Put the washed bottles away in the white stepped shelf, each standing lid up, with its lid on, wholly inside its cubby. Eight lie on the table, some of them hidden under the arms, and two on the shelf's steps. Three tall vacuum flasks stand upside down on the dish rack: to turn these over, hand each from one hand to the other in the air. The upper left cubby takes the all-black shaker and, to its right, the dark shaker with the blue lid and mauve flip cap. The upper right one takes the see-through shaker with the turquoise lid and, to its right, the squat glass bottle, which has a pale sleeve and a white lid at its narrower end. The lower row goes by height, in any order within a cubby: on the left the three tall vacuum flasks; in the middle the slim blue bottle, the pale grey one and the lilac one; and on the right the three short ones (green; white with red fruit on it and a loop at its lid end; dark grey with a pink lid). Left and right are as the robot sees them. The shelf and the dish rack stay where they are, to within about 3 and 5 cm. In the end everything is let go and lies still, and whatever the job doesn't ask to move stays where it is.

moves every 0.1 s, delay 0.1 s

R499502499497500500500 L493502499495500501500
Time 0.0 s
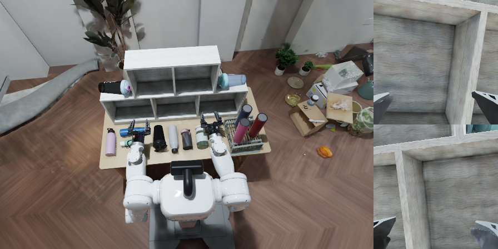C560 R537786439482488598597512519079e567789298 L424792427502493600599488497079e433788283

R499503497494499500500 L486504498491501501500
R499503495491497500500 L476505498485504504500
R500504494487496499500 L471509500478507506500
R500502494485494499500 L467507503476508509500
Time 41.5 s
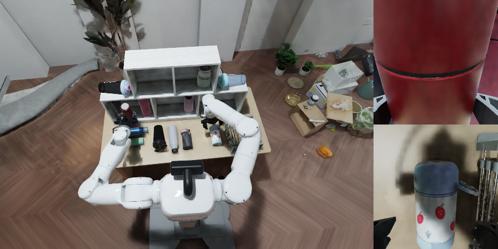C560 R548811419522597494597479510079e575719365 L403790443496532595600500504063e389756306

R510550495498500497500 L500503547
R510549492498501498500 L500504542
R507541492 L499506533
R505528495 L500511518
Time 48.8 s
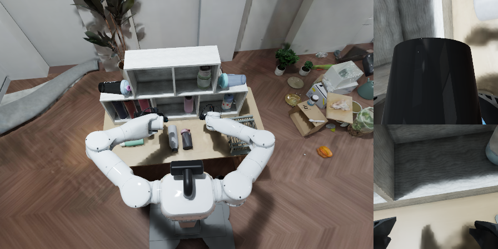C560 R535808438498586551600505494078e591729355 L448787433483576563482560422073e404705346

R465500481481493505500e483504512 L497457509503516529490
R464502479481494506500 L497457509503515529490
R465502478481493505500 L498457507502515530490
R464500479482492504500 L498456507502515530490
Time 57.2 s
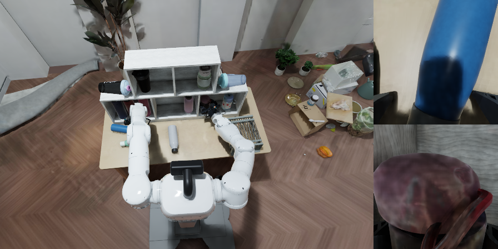C560 R533807477457513590590500543072e576754354 L404834425470595495487501599058e440727365

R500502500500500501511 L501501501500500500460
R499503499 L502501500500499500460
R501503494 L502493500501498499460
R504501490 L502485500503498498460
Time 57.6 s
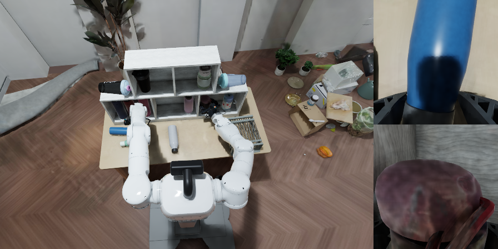C560 R533806476457511590590501543078e578754353 L404834425471595494485501599046e440724365

R510497479 L508475503508493495460
R513494470 L515470503512488492490
R516489462498497494500e548484471 L526468503516485488490
R518484459496494489500e549477468 L535469502518484486490e485442486
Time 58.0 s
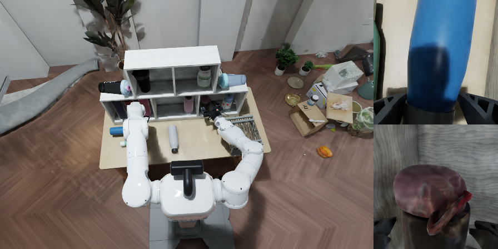C560 R537804466456515589589497545078e591748347 L410823427481598508470486594046e438708364

R523473463495491486500 L542470502518483486490e482449483
R524465467495487482500 L547472503518483485490
R526458473495486481500 L546474504518483485490
R527456477494486481500 L543476503518483485490
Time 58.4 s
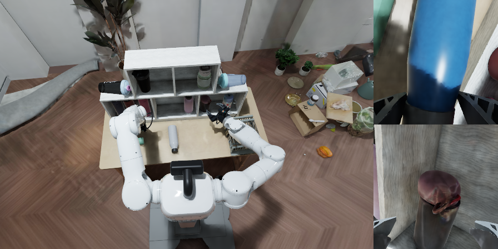C560 R547792451448534578577480560078e608735336 L426812430494594533443469576046e432691358

R527453482495487481500 L541479504518483486490
R528451486496488480500 L540480504518483487490
R527452491496488479500 L538482504518483487490
R527450496497489479500 L537485504518482486490
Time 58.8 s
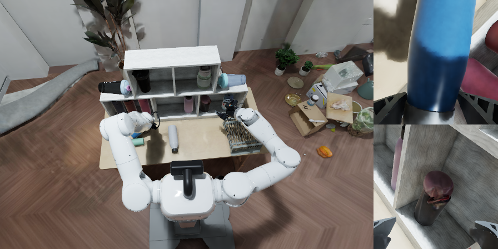C560 R559773444448559562551464578078e614722330 L443803434497579561418464543046e428686354

R527449502498491478500 L534487504518481487490
R527450505499492478500 L533490504518481487490
R524450511500493477500e490483519 L531492505518481487490
R525452515500494476500e486481524 L529494505518481488490
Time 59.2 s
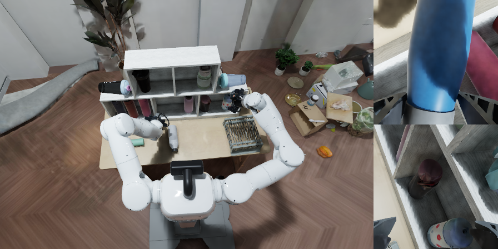C560 R570757445463574556529452583078e612714334 L452797438490561578405470511046e429691357

R521452522501495477500 L527496506518481488490
R521453526502496476500 L526498508518480488490e526536517
R519459527503497477500 L522499509517481489490e528537515
R517464528503498479500 L521500508516482489490
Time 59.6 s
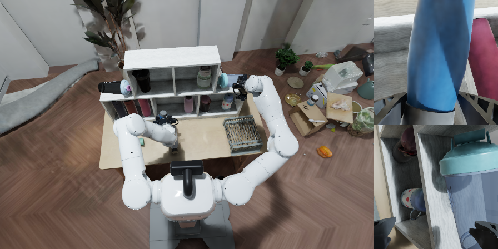C560 R580737456489581557503443582078e602705344 L461794442470538588405490472046e440704363

R513475522502499484500 L515500507513486492490
R508481517502500489500 L513501505509490494490
R505492509501500494500 L506502503504495497490
R501499503 L504502501e500507501
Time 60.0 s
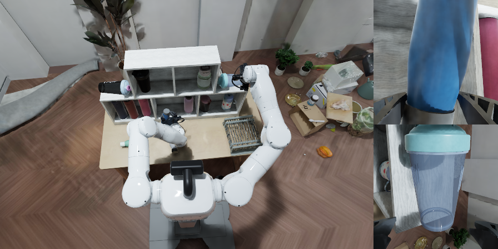C560 R582730462499580560494440580078e597700349 L465794444462530587408500460046e447711366

R501502500 L501502499e497505501
R501502500 L501502499
R501502500 L501502499
L501502499
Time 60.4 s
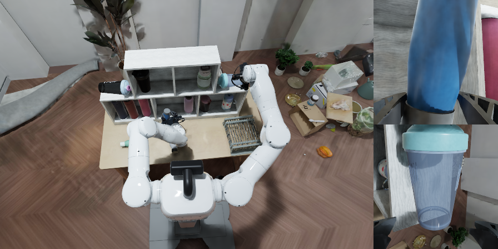C560 R583731462500580560494440580078e595700350 L465794444461530587409500460046e447712366

L501502499
L501502499
L501502499
L501502499
L501502499
L501502499
L501502499
R501509505 L501502499
R502517511 L501502499
R502532521500499501500 L501502499
R501542529 L501502498
R501541526 L501502498
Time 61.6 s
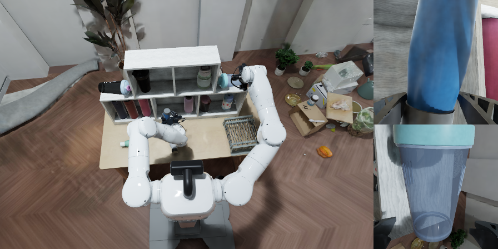C560 R583744472499580560493440579078e590704355 L465794444461530587409500460046e446712366

R499534521 L501502499
R500522514 L501502499e494506500
R500515509 L501502498e494506500
R500507505500500500460 L500502498
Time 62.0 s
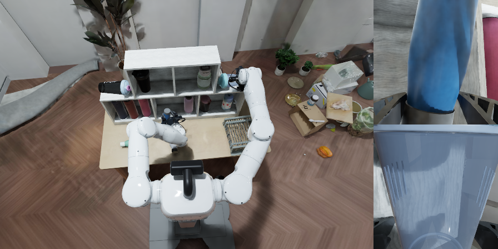C560 R583752477499580560493440580075e584708360 L465794444462530587409500460046e446713366

R499503502500500500460 L501502498
R499503499500500500460 L501502499
R499503499500500500460 L501502499
R502494497500500503460 L494494499
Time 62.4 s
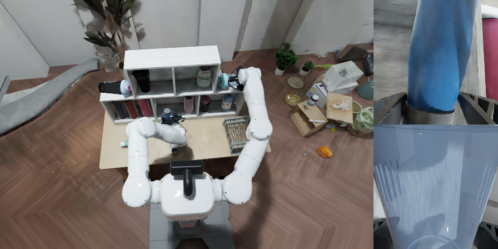C560 R583752478499579561493439579072e585708359 L465794444461530587409500459046e445712366

R505486495501501506490 L488486499
R507482489506502514490 L493467502500501503490
R505480483510501521490 L502450505501502506490
R504486473513499525490 L507452504503501501490
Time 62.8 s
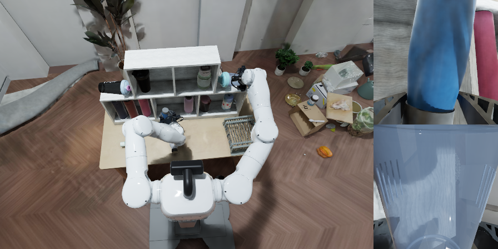C560 R584747473485575565505435576072e594710352 L463785443462531587408496461046e442706364

R499490469515498526490 L507462501503500496490e487480494
R491495465513499527490 L503479501501500497490e489490496
R483496464513500528490 L501489503
R472498466510502528490 L499494502
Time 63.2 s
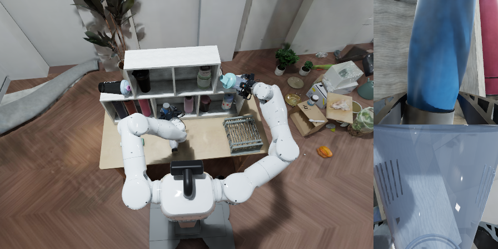C560 R580743461458548577533429562072e611718334 L465776443463531588408499461046e439700363

R465501467507503528490 L499494502
R453501472505505526490 L498494503
R449503476502507524490 L499496502
R441503480499506522490 L500497501
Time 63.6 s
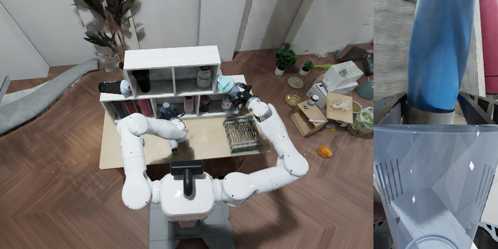C560 R563743450450523584564445553071e618723322 L465775443463531588408499461046e439699362

R440503484497507521490e498513503 L500498501
R437502488496507519490e494516513
R435503490495506518490
R434502492494506516490
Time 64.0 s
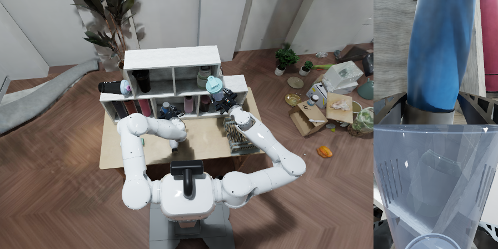C560 R537745444457516589585473546071e614729327 L465775444463530588408500461046e439699362

R434500494493507516490
R438498495494506514490
R444498496494504512490
R455498498495504510490 Le505497500
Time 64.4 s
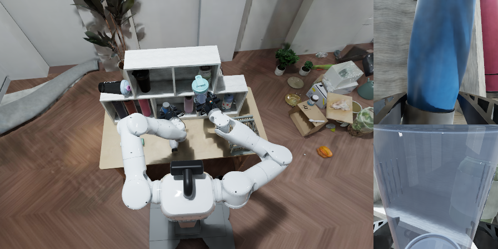C560 R516746442462518591591492540071e607735338 L465775444463530588408500461046e439699362

R463497499496503508490e474521524 Le505497500
R480497499498502504490e485515512
R494497499
R501497500
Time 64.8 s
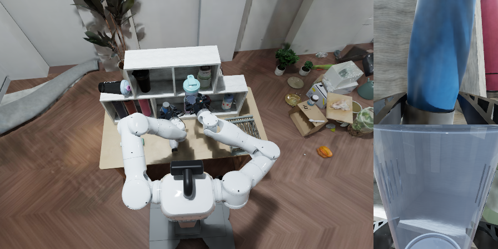C560 R507746442464519591593500537071e599740345 L465775444463530588408500461046e440698362

R501496500
R501496500
R501497500
R501498500
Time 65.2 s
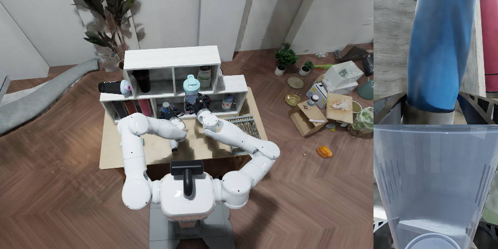C560 R507746442464519591593500537071e599740345 L465775444463530588408499461046e440698362

hold
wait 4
R497500509 L497501505501501496490
R494501518 L494502510501502493490
R488501533 L488504523500503490490
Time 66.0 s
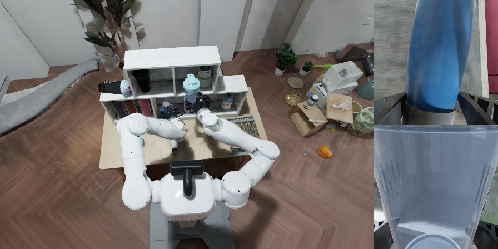C560 R506745445464519591593500537071e596740348 L464775446466531589407505463046e436700362

R484503543500501500490 L487505534500504488490
R483502548 L483506539500501492490
R482503547 L486508539500500496490
R487503538e469503518 L491510530e495523503
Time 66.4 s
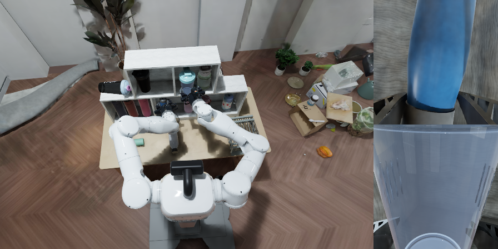C560 R499746463465519592593500536071e586741356 L459777461474534591407515468046e428706361

R490504528500501500490e475504513 L492512520e498521503
R494508516 L496514509
R496509508 L498511504
R498507502500500500514 L501507501500501500524
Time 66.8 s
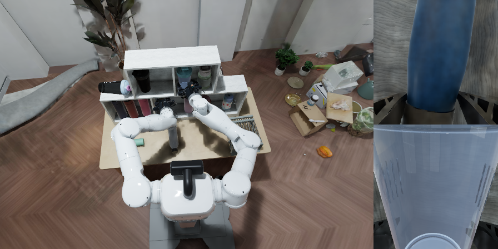C560 R496748471466518592594500535072e578742360 L457782466474534590407516467047e428712362

R498505500500500500508 L501503500500500500524
R499503500500500500507 L500501500500500500520
R498504499
R502501490 L501500494
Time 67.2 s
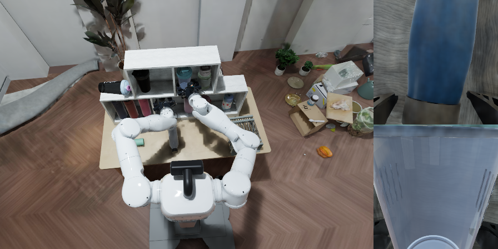C560 R496748471466518592594500535078e579742359 L457782466474534591407516467069e428712362

R505498481 L502498488
R510493466501496497500 L506492477
R513490455502493493500 L508488469
R509501459504486486500 L508484462498499497500
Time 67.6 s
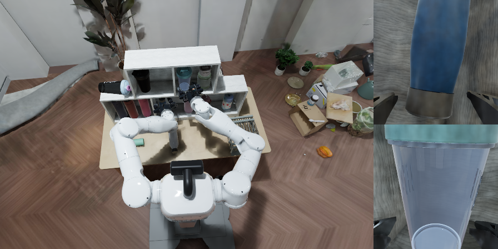C560 R500745459462518591592495539078e587741355 L459779458474534590407516467069e426708361

R500512467506479480500 L505482457497497495500
R497526473507479477500 L491478462496494491510
R495530475507479477500 L478476469494492488510e457489478
R491535476506479478500 L466474478493491487506e449495471
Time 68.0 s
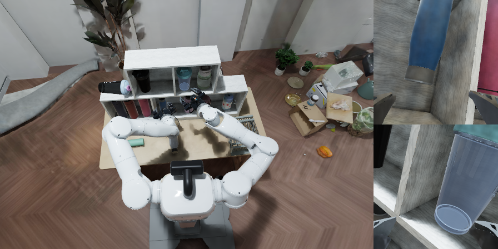C560 R498753446441524577568464563078e598736348 L455771442470543585413524457078e417701354

R491534478507479478500e506495496 L464475483493492486500
R490536479507478477500 L461475488494492487500
R491536480506479478500 L459474491494492487500
R491535481506478478500 L458475494495492487500
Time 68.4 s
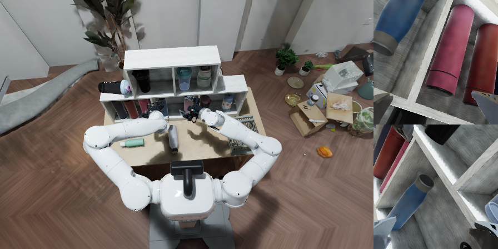C560 R494767436428537559530439574078e599733348 L439763436470557576425535444079e400700341

R490533481507477478500 L457474496496491487500
R491532482507478478500 L456475497495491487500
R490531482506477478500 L455473499495490487500
R489529482506477478500 L454473501496489487500
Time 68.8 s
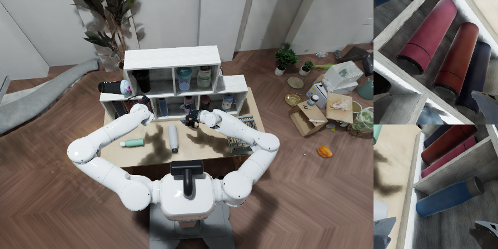C560 R490781428426555539483429568078e596728352 L421754433473569567440543432079e390701329

R490528483506477478500 L455474503497489488500e488509484
R491527483506476478500 L455475506498489488500e492508489
R492525485506476478500e477495517 L456477508498489487500
R491524485505476479500e474495517 L456477512498488487500
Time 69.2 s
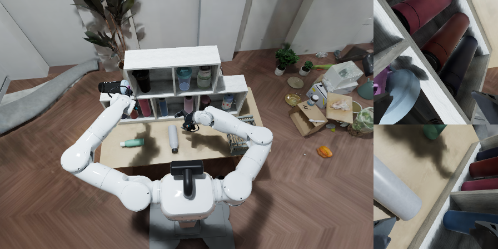C560 R487792420437575521439436547078e587724358 L403744434477576561459549423079e387703324

R490523485505476480500 L457476515500487487500
R492523486505476478500 L461477519501487489500
R492522486505476478500 L463479521501487490500
R493519488505477480500 L471485520501489491500
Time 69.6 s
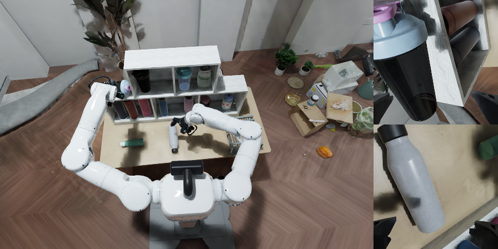C560 R483802413460591507409459510078e573721365 L386734442479579557485555418079e389700327

R495517489504479481500 L476489519502490493500
R496513492503484485500 L483492516502493495500
R496511494503487489500 L488494512501495496500
R499507497502494494500 L494498506500497498500
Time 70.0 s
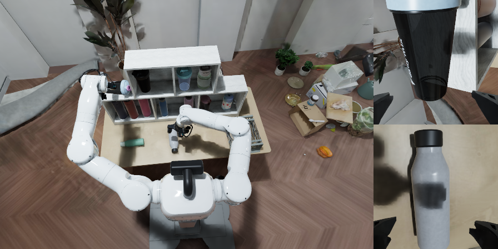C560 R482807410476597505403477488078e563719368 L379731447479579557497558419079e392699332

R500503499 L498500502
hold
hold
hold
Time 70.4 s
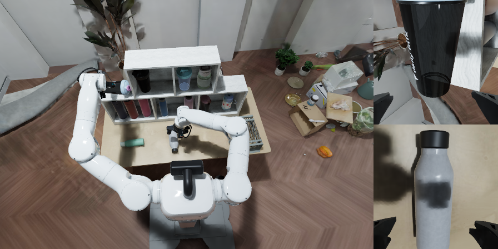C560 R482807409477597506403478488078e561720368 L379731448479579557497558418079e394699335

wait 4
R499510501 L499509506499500501500
R498520501 L498517513498499501500
R494538501501500500500 L494532522
R491550502 L490542528498499501500
R491549499 L488542524497498501500
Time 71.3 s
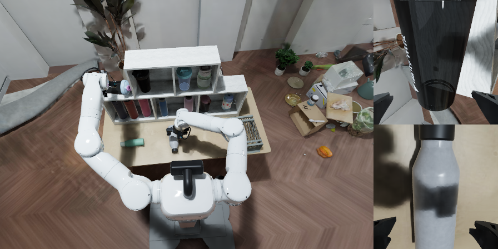C560 R479822411477597507403478487078e556727368 L377744458478581555497556417079e400702342

R493541499 L490534520
R494528500 L491522513
R496520499 L494515508
R498510500500500500460 L497507504500500500460
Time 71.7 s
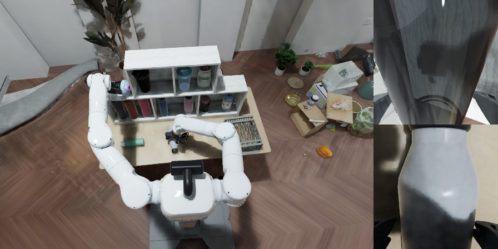C560 R477833412477597507403478488072e551733368 L374752463477581554498555416075e406706349

R500505499500500500460 L499503501500500500460
R500502499500500500460 L499500500500500500460
R500502499500500500460 L499500500500500500460
R500494500499503503460 L497494498501499498460
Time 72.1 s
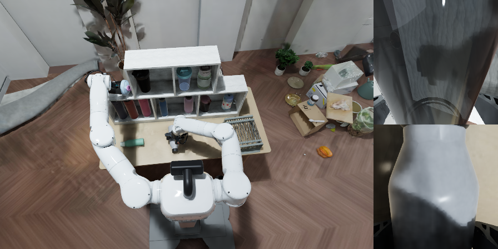C560 R476833411477597507403478488064e552734368 L374752463477581554497555416071e406706349

R500485500499506506460 L494487497502498496490
R500479505497513514490 L492482492506497490490
R500478508495519520490 L492481488510497485490
R504482511494523522490e541514488 L491485481514498482490
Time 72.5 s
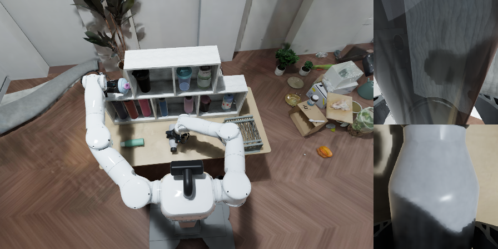C560 R477826413459591508410458511064e562735366 L371747458488578562511563423071e397708340

R502483511494523524490e539519485 L496488479516499481490
R501484512494524525490 L501492475516499480490
R503485513494524524490 L508494474516499479490
R504485514494524524490 L515496473515498478490
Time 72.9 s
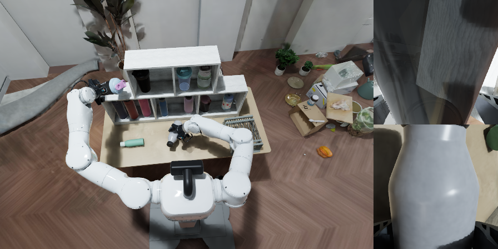C560 R477820419435573520439434544064e576742360 L372744448507561579534573441071e384713320

R504485514494523524490 L521497474514497478490
R504486514494523524490 L531499476511496478490
R504486514494524524490 L537500477508495477490
R504486513494523524490 L547500482505495478490
